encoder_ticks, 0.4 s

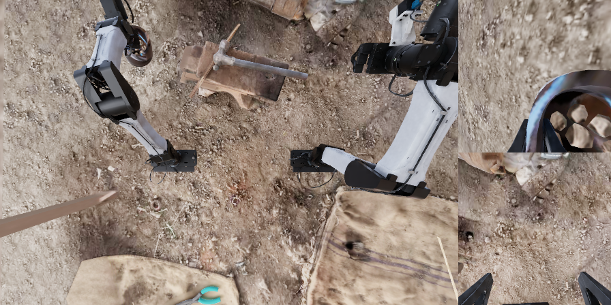R joints -13 77 97 -83 -6 -10, 279 -346 300, 46 0 -89, -2 -100 -1, 95. L joints 13 121 91 -35 -26 12, 467 484 88, 29 52 -81, 19 -86 -48, 17. Camera 15 13 851, 1 6 -100, 0 -100 -6
1901,2926,3148,1107,1982,1929,95,2194,3420,3087,1653,1754,2190,17

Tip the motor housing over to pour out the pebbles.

1901,2926,3148,1107,1982,1929,95,2192,3401,3068,1822,1834,2500,0
